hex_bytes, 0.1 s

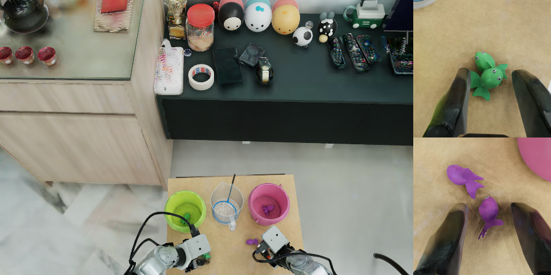R 148 1100 224, -44 75 49, 76 1 65, 35. L -33 1092 200, 59 77 22, 36 -1 -93, 36. Camera 1295, -2 89 46, 100 2 0

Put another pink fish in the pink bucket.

7F58038088008008007DF7FB7FC8018008008007D0
